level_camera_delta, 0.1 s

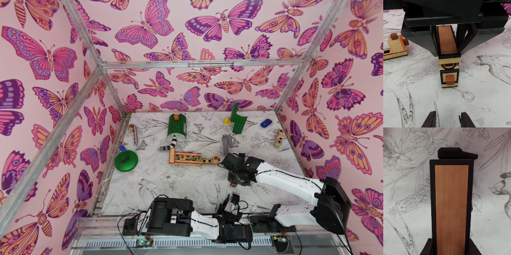R 220 805 304, 6 96 26, 97 0 -25, 31. L 186 823 215, 33 32 89, 93 2 -36, 26. Camera 888, -1 78 62, 100 1 0

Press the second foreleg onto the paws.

R499508500498501499469 L500500500500500500500
